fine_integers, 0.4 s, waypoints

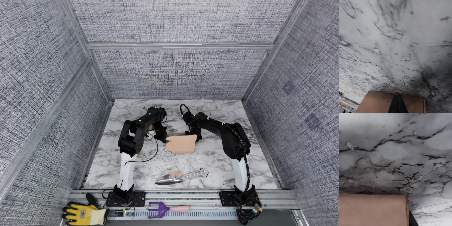R 331 -77 15, -7 5 -100, 5 -100 -5, 22. L 328 105 32, -28 -28 -92, 95 -23 -21, 0. Camera -124 72 881, 64 0 -77, 0 -100 0
33116,-7677,1476,-30878,-850,1032,2204,32786,10507,3209,23572,19168,-6163,0

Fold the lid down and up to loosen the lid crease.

33224,-7684,1178,-31020,-711,857,2230,33503,8581,3664,23269,18681,-5971,0
